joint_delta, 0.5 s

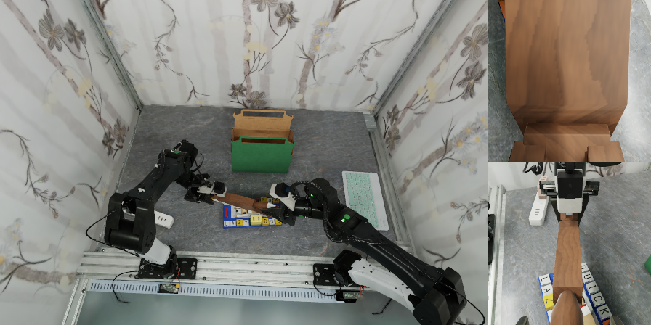R joints 42 54 36 -8 -31 -14, 176 -31 207, 23 89 -40, 97 -26 -2, 53. L joints -12 90 63 -66 35 95, 226 165 104, -18 -54 -82, -96 28 3, 23. Camera -122 33 974, 50 2 -86, 4 -100 0

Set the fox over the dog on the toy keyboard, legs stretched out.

R518528482541519512499 L500500500500500500477
